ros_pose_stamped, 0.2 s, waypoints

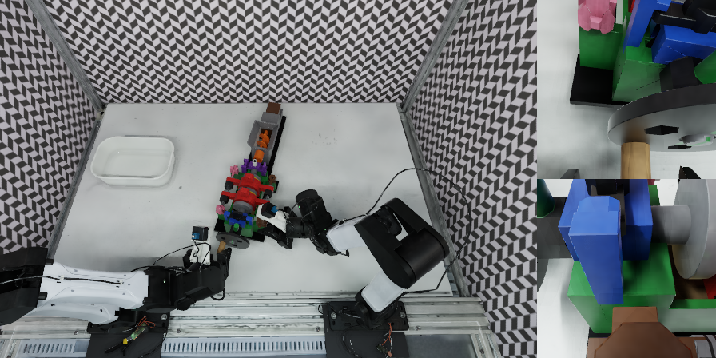R 232 -35 35, 20 84 -50, 97 -24 0, 14. L 158 85 56, 76 -32 -56, -23 -94 23, 55. Camera -119 -39 880, 52 -1 -85, -1 -100 1
right_pose: {position: {x: 0.2316, y: -0.0352, z: 0.0345}, orientation: {x: -0.681, y: -0.534, z: -0.393, w: 0.310}}
right_gripper: {position: 0.0140}
left_pose: {position: {x: 0.1579, y: 0.0849, z: 0.0565}, orientation: {x: 0.882, y: -0.052, z: 0.441, w: 0.158}}
left_gripper: {position: 0.0553}

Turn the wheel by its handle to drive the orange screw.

right_gripper: {position: 0.0000}
left_pose: {position: {x: 0.1366, y: 0.0921, z: 0.0821}, orientation: {x: 0.875, y: -0.040, z: 0.451, w: 0.172}}
left_gripper: {position: 0.0561}
